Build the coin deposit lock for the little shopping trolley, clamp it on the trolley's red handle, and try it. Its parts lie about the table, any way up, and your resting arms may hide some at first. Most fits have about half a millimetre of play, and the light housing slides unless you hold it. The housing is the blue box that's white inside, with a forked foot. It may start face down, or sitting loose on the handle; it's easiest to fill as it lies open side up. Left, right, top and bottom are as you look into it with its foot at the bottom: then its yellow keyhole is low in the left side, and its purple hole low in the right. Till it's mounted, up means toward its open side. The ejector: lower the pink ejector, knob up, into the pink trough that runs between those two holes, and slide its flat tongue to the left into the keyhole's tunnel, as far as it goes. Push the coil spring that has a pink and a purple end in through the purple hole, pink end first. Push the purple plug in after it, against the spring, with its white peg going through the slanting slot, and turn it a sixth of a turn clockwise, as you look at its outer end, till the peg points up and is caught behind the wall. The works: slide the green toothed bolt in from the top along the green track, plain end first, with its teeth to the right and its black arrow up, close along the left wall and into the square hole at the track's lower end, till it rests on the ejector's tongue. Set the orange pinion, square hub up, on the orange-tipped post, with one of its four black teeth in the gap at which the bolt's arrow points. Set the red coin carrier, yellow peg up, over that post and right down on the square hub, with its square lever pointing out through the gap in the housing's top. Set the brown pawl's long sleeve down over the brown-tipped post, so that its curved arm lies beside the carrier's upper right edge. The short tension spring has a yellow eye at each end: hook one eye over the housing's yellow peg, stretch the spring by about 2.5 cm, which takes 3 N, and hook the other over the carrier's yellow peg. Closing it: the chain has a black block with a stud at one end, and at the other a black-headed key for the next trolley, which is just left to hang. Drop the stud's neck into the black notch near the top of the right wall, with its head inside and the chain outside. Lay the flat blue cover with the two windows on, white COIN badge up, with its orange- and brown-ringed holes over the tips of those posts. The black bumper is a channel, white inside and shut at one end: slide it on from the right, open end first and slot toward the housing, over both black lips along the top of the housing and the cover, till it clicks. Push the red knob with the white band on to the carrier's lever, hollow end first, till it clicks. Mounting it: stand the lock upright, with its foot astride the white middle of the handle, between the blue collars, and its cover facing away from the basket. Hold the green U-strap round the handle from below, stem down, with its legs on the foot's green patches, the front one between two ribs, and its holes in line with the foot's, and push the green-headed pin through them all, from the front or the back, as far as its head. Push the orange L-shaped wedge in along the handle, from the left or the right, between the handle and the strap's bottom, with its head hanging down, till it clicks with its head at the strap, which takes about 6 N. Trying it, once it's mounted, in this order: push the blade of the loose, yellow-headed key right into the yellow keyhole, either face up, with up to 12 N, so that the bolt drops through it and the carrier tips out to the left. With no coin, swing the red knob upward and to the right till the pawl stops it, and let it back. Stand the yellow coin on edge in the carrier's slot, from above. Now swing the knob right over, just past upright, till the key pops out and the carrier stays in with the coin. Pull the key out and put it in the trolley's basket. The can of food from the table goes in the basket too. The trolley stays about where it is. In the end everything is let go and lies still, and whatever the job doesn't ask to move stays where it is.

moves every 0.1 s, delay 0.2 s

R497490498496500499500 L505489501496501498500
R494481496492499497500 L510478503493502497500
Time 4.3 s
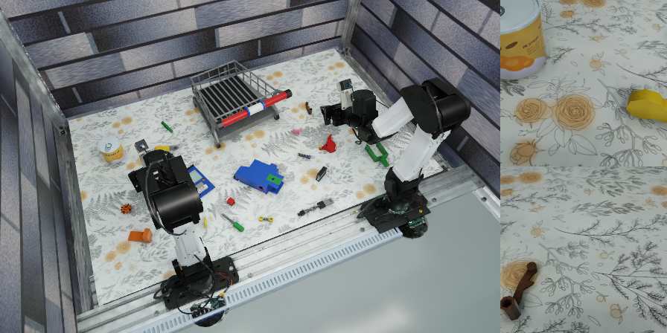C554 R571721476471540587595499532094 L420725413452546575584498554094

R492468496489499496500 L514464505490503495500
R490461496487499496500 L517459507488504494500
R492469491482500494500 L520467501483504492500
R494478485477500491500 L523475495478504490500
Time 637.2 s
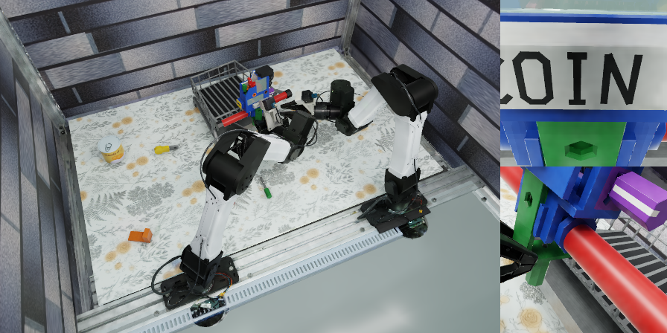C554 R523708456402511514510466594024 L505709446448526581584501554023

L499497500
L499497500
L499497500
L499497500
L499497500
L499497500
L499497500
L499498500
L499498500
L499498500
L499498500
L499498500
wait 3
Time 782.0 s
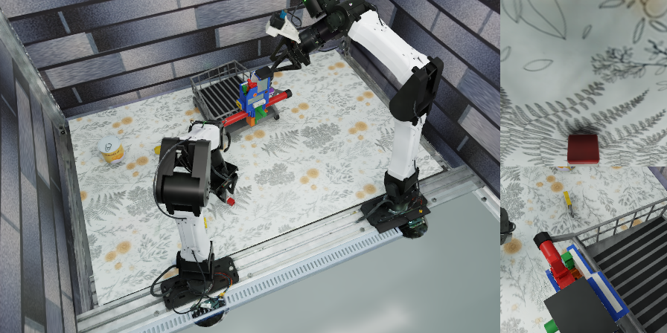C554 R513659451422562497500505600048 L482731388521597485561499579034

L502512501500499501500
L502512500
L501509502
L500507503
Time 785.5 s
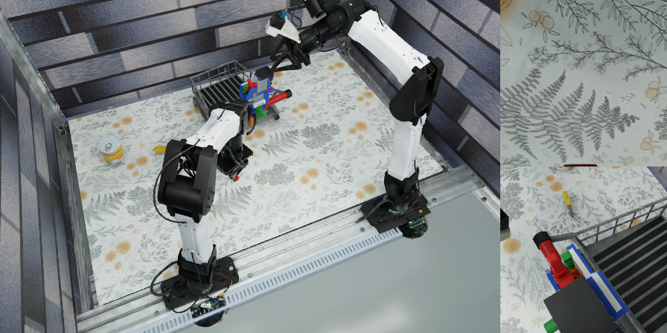C554 R513659451422562497500505600048 L487714399495600505574501568016

L503458528524504517500
L504455529526503516500
L504455529526502516500
L506452530528502515500
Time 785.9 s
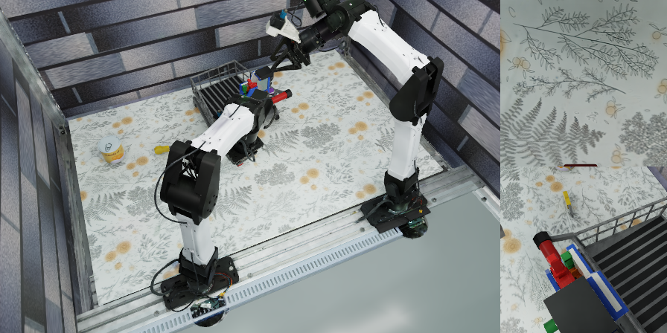C554 R513659451422562497500505600048 L491705406480595524579501561016

L508450531529501514500
L509449530530500513500
L511448530531499512500
L513447529531499511500
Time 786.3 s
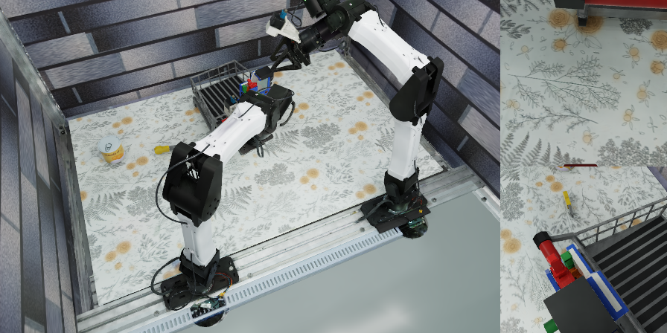C554 R513659451422562497500505600048 L494694412468584545582500557016

L514447528531498510500
L515447526532497509500
L516447524532496508500
L517446521533495506500
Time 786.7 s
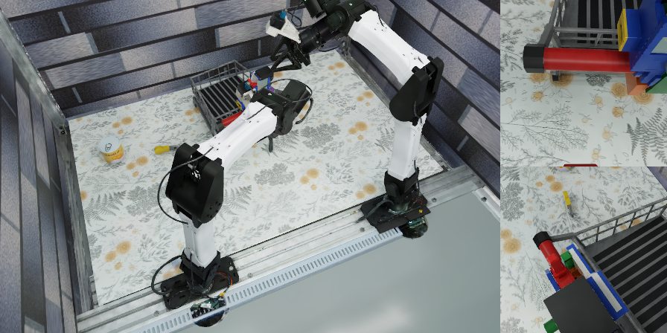C554 R513659451422562497500505600048 L499682418462566564584496555016

L517444520533494505500
L517447517534493503500
L516449515534493502500
L508462514526494501500
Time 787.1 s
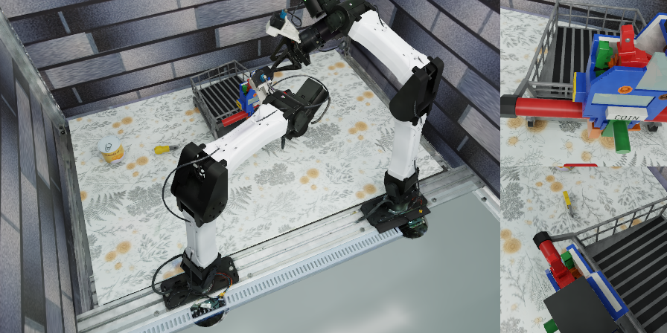C554 R513659451422562497500505600048 L506671423457545578583487554016

L500475514518495500500
L494485512511496500500
L494490511508497500500
L492492511507497500500
